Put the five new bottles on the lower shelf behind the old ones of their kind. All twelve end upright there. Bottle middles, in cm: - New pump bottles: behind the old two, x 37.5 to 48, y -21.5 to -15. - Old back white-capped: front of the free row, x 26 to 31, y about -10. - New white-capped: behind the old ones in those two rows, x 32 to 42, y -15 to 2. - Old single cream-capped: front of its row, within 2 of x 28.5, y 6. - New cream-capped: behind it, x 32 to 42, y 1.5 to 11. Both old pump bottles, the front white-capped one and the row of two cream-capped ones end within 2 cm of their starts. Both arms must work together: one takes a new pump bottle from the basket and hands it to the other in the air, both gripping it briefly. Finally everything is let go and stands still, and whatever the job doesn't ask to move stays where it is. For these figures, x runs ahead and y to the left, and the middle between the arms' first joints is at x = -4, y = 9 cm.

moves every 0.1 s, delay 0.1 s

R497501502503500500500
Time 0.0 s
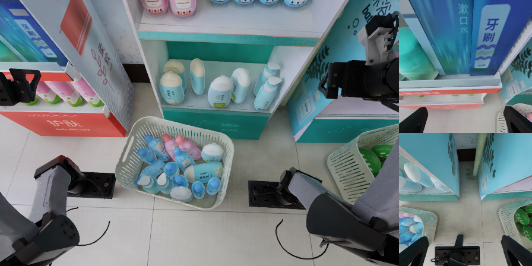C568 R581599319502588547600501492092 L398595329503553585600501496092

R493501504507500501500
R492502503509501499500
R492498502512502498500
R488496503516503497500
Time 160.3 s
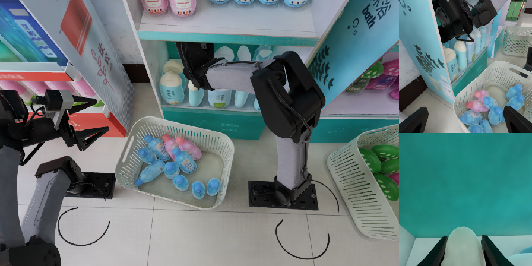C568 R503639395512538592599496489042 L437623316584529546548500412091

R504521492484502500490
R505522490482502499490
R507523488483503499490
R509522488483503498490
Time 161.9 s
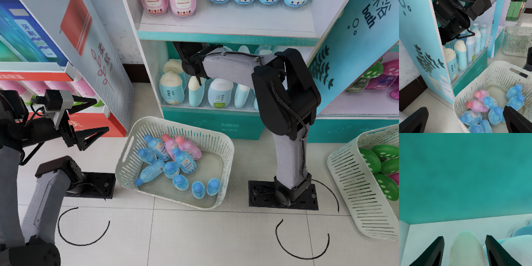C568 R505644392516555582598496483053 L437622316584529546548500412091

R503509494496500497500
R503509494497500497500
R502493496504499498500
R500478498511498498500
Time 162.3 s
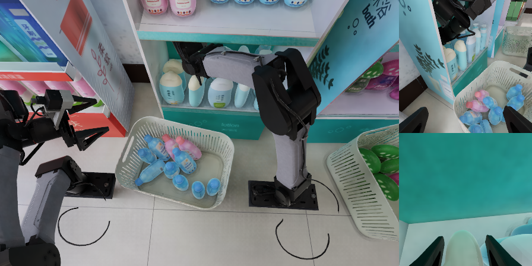C568 R505645391517556581598495482053 L437622316584529546548500412091

R500474500514498498500
R498464503518498499500
R497459505520498500500
R496458505521498501500
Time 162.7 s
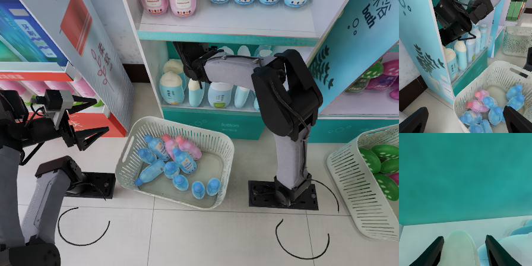C568 R507645392519550584598492483053 L437622316584529546548500412091

R495458503521498501500
R495457502520498502500
R495456500520497502500
R495455500521497502500
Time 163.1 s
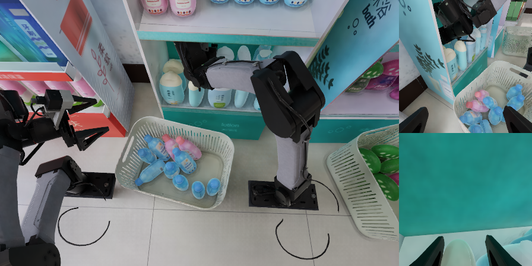C568 R507640393519537591598493483053 L437622316584529546548500412091

R495456498521497503500
R494457496521496503500
R493457492520496503500
R493456490520496503500
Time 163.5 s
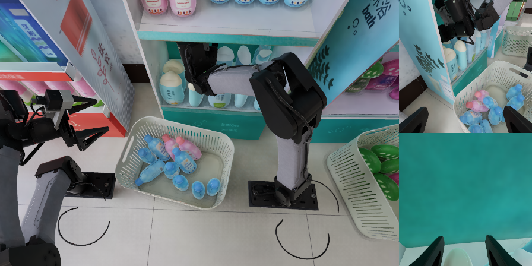C568 R507636394517526595598494484053 L437622316584529546548500412091

R493465491517497503500
R494475493514498503500
R496480495510498503500
R496484495508498502500
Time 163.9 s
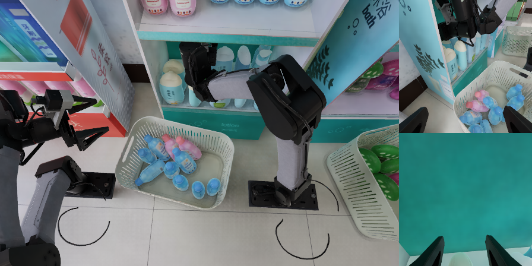C568 R506631393516516598599497484053 L437622316584529546548500412091

R496489495505498501500
R496491495504498500500
R496492495504498500500
R496493495504498500500
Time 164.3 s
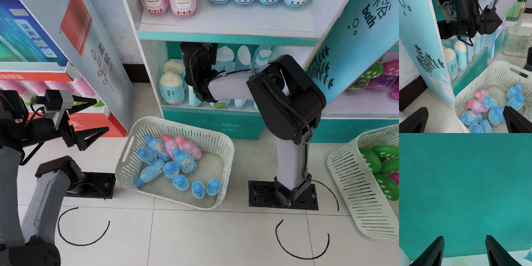C568 R506629393516513598599498484053 L437623316584529546548500412091

R494481487508496501500
R494469480512495502500
R495466475513495503500
R495462474514495505500
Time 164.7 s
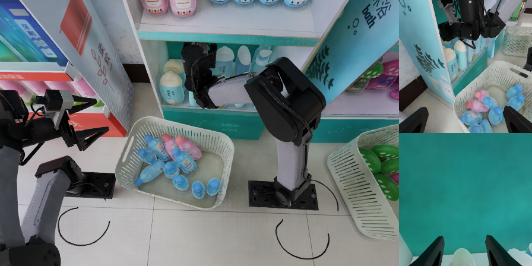C568 R505629389513509599599496488053 L437623316584529546548500412091

R496466473513496505500
R498474472511497505500
R498480470510497504500
R499482469509497504500
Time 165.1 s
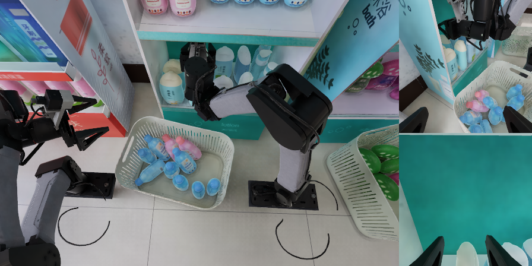C568 R502624380508499600600499492053 L437623316584529546548500412091

R501484465508495504500
R503485461507494504500
R503488458505490505500
R501490457504487506500
